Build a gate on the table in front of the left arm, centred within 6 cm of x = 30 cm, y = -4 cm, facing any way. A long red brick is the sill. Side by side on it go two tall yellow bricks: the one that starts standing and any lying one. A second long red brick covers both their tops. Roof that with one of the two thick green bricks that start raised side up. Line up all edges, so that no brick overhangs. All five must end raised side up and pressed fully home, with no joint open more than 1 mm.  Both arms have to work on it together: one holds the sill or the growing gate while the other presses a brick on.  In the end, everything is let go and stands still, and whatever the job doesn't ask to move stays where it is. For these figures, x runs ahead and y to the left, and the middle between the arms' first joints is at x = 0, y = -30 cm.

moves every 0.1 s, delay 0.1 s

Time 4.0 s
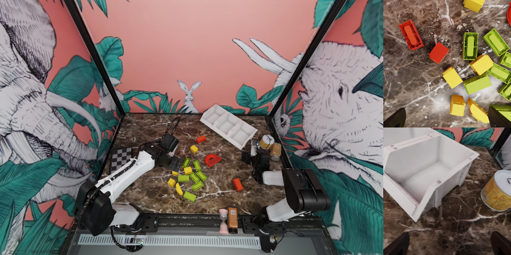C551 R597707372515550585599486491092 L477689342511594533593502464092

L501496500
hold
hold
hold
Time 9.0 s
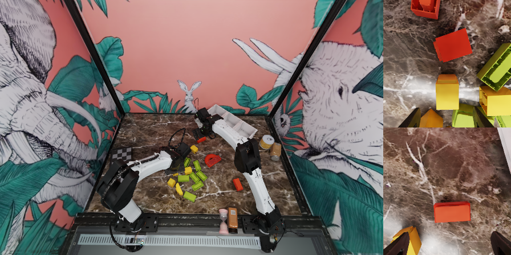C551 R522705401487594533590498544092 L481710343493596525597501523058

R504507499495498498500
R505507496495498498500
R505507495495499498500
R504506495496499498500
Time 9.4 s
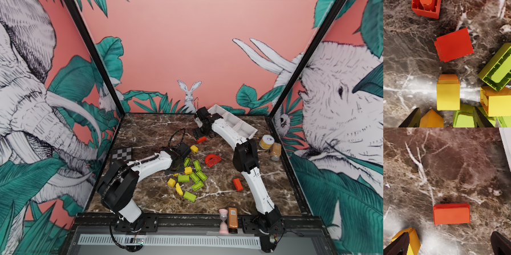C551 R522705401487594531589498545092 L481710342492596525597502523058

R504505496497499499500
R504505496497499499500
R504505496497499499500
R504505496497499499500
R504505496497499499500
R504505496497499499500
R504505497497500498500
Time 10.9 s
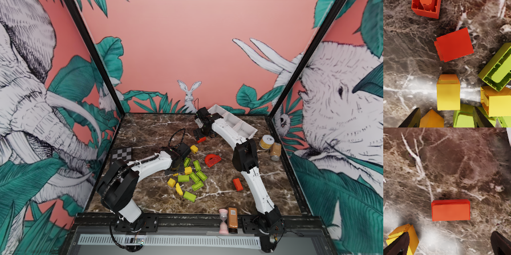C551 R523706400488595528589498545092 L481710342492596525597502523058

hold
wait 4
R500507502500499501500 L501506501
R499515504 L501511502
R498523506500498500500 L501517503
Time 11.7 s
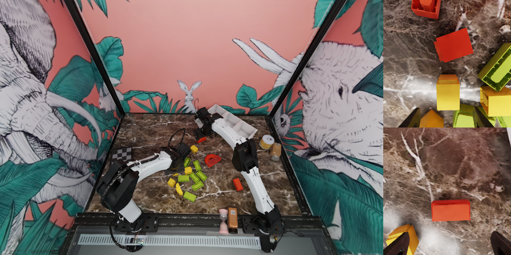C551 R523706401487595528589498545092 L481711343493596526597501523058

R499529506 L501520503
R500530505499497500500 L502521503
R501520504 L502517503
R501515504 L501515503
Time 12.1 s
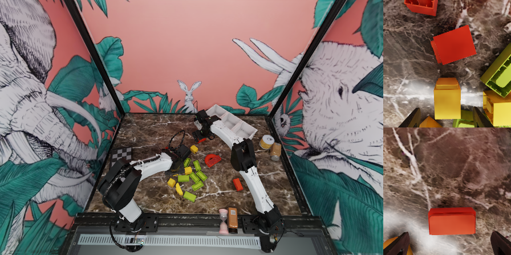C551 R522714402488596527588498547092 L481715343493596526597501522058

R500512505 L501514503
R500514503 L500515502
R500516502 L499516501
R501515501 L499514501
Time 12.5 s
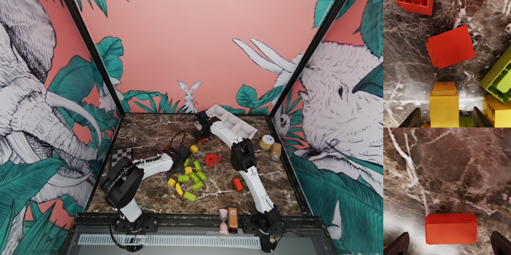C551 R522716403487595528588498547092 L482716344494596527598500522058

R501515501 L498514501
R501514501 L498514502
R501513500 L498513501
R501511500 L498511501
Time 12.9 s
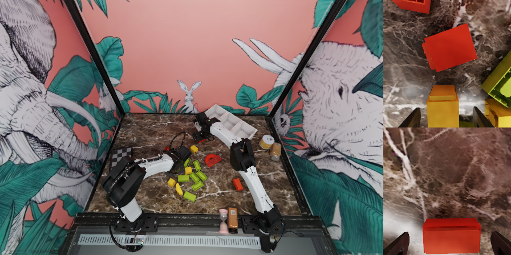C551 R522719404487595528588498548092 L482719344494596527598500522058

R502509499 L498509500
R501507500 L498509500
R501506499 L497509500498500502500
R502506499 L497509499498500502500
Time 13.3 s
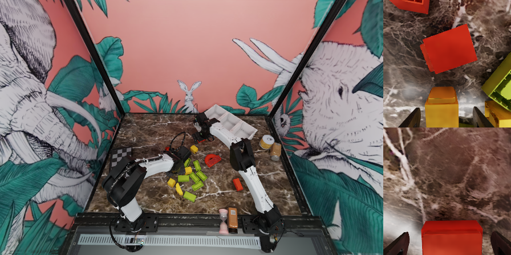C551 R522720404487595528588498548092 L482719344494596528598500522058

R502505499 L497509499497499502500
R502505499 L497508499497499502500
R502505499 L497508499497499502500
R502505499 L497507499498499502500
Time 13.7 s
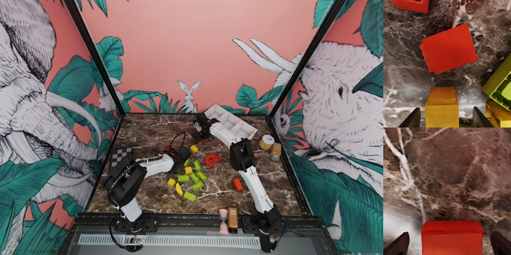C551 R522720404487595528588498548092 L482719344494596528598500521058

R502505499 L497507499498499502500
R502505499 L497507499498499502500
R502505499 L498507499498499502500
R502505499 L498507499498499502500
R502505499 L498506499
R502505499 L498505500
R502505499 L499505500
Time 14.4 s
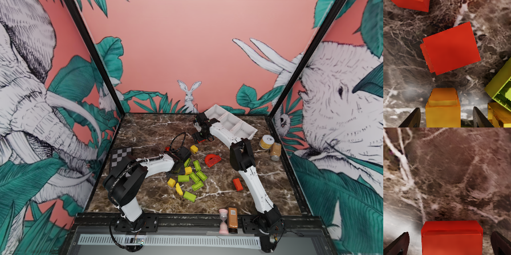C551 R522720404487595528588498548092 L482720344493596527598501521058

R502505499 L499505500
R501504499 L499505500
R501502500 L499504500
L499504500
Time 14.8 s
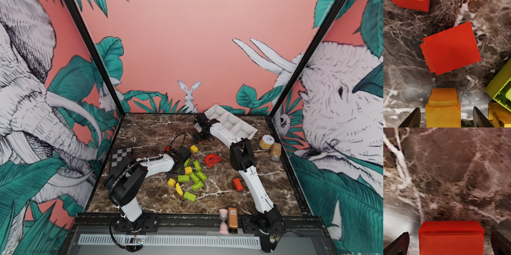C551 R522721403487595527588499548092 L481720344493596527598501521058

L499503500
L499502500
L499502500
L499502501
L499502500
L499502500
L499502500
L499502500
L499502500
L499502501
hold
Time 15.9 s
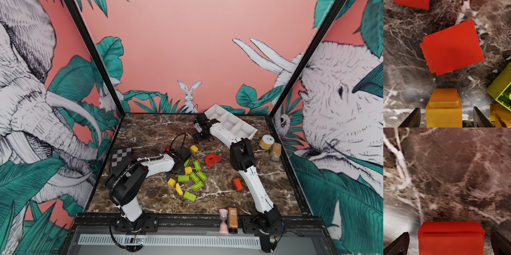C551 R522721404487595527588499548092 L481721344492596526598502521058

hold
hold
hold
L501500501500500499460
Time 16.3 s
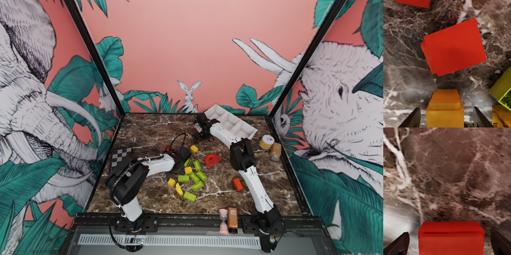C551 R522721404487595527588499548092 L481721344492596526598502522058

L501500501500500499460
L501499501500500499462
L502499500500500499471
L502499500500500499471
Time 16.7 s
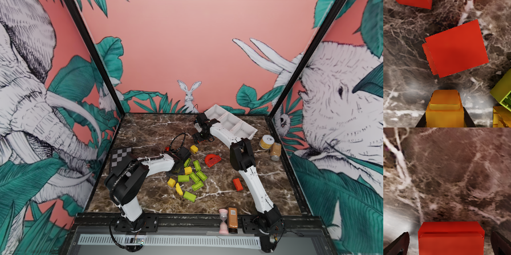C551 R522721404487595527588499548092 L481721344492596526597502522031

L502500500500500499471
R500500500500500500460 L502499500
R500500500500500500460 L502500500
R500500500500500500460 L502500500
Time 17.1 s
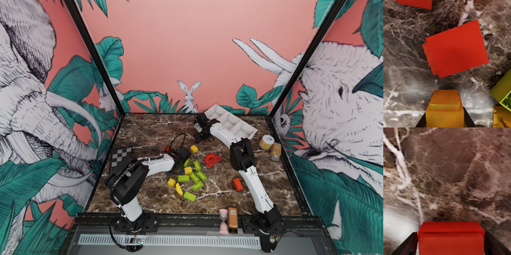C551 R522721404487595527588499548068 L481721344492596526597502522031

R500500500500500500460
R500500500500500500460
R500500500500500500460
L502486500
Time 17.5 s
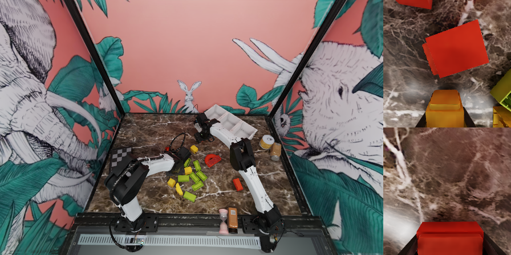C551 R522721404487595527588499548063 L481721344492596526597502522031

L502472500
R500487499 L502458500
R500475499 L502448501
R501461494501497500490 L500460498500503500490
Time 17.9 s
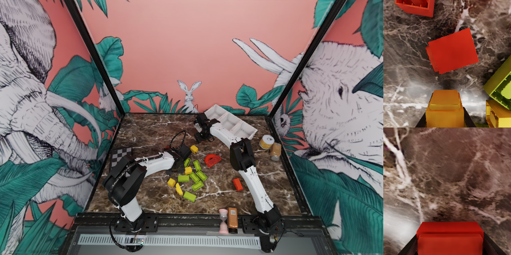C551 R522721403487596527588499548063 L482715345492596526597502522031

R501450490502495500490 L498477494498505502490
R502455487501494500490 L495492492497506503490
R503450478502491501490 L497495493497518506490
R503450469502487502490 L499494496497531508490
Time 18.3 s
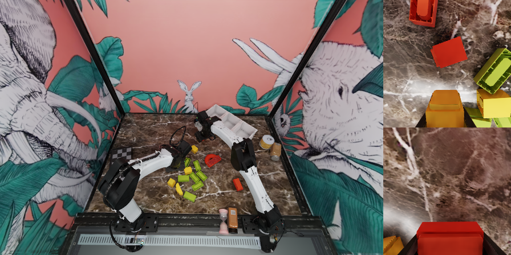C551 R523714401487596525586498551063 L481709345492596526598503519031

R502458472502488502490 L500494497498529507490
R499461473504486503490 L501494498498540509490
R499467469505485503490 L501494499497549511490
R500473467504486503490 L501494499497549511490
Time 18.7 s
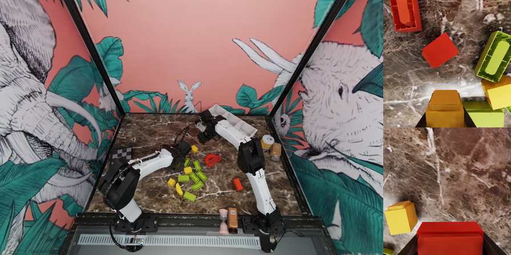C551 R527707391485597521580499560063 L481709344492596525599511489031

R497471466505484504490 L501494499497552512490
R494470467506483505490 L501494499497553513490
R496472463506482504490 L501494499497554513490
R497475460505482504490 L501494499497554513490
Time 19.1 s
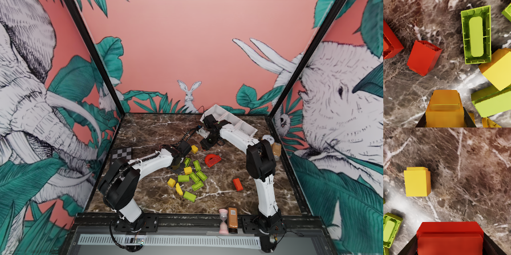C551 R529705379482597517571500571063 L480709344493597525580521444031

R497478459505481504490 L501494499497555513490
R498481458505481504490 L501494499497555513490
R496482471505486504490 L501494499498542509490
R496484471504486504490 L494492506498529504490
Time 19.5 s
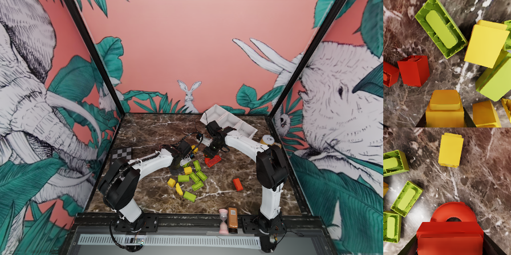C551 R531703365479597514558500582063 L480709344493597525541525412031

R497486469504485505490 L487490513498520500490
R500490458503482504490 L482489518498515496490
R498488467503485504490 L490488514499512495490
R496489469504485504490 L491487518499514493490
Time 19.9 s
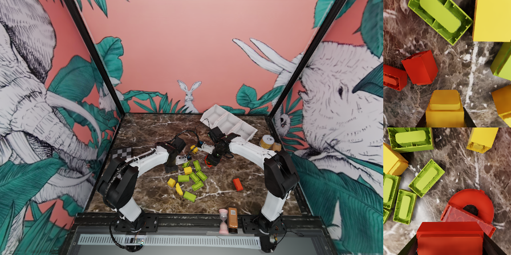C551 R533703354477597511546501589063 L473709348493597522525523406031

R497492468504485504490 L488485524499515491490
R501496458503483504490 L482485530498516490490
R499493468502486504490 L488489523498514492490
R497494471503487504490 L490494519496517492490
